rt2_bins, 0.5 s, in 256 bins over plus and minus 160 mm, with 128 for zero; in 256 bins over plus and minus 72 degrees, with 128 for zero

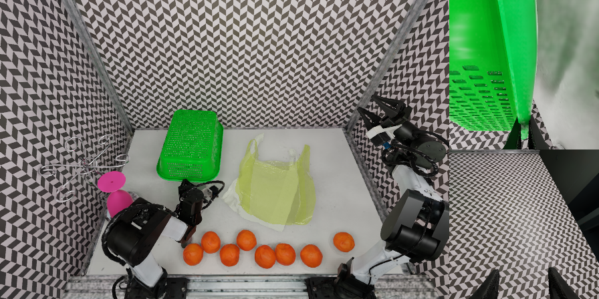R 402 -343 456, 62 73 30, -15 -27 95, 50. L 359 235 98, 92 28 -25, -28 5 -96, 10. Camera -120 67 903, 63 1 -78, 0 -100 -1

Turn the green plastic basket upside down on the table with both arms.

0 129 128 128 128 128 128 120 132 129 104 128 137 128 255
